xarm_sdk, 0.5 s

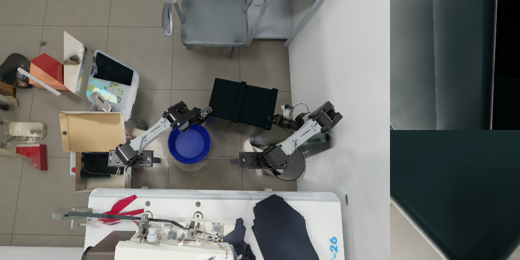R -306 56 371, -42 61 -67, 85 52 -5, 40. L -271 473 421, -39 -63 -67, 16 67 -73, 29. Camera 18 -6 1705, -16 0 -99, -2 100 0
right.set_servo_cartesian([-305.9, 55.6, 371.0, -175.7, -47.7, 118.5])
right.set_gripper_position(373)
left.set_servo_cartesian([-270.6, 473.0, 421.4, -132.7, -9.4, 156.9])
left.set_gripper_position(267)

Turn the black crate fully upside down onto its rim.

right.set_servo_cartesian([-307.8, 62.5, 376.9, -176.0, -48.9, 118.4])
right.set_gripper_position(350)
left.set_servo_cartesian([-260.3, 467.9, 419.1, -130.8, -8.6, 155.6])
left.set_gripper_position(0)
